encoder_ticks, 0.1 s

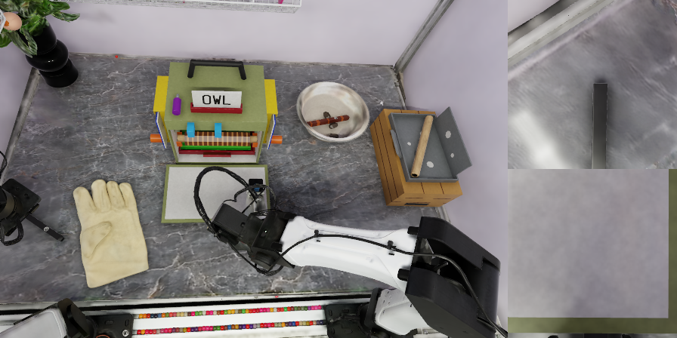R joints 62 98 53 -32 22 60, 208 -48 26, 43 0 -90, -1 -100 -1, 34. L joints 25 75 45 -40 -13 -30, 233 452 77, 20 34 -92, 84 -54 -2, 33. Camera 12 22 734, 44 -10 -89, -5 -99 9
2754,3159,2655,1678,2301,2728,34,2330,2899,2558,1594,1904,1708,33

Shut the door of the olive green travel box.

2749,3167,2642,1699,2295,2717,34,2330,2899,2558,1594,1904,1708,32
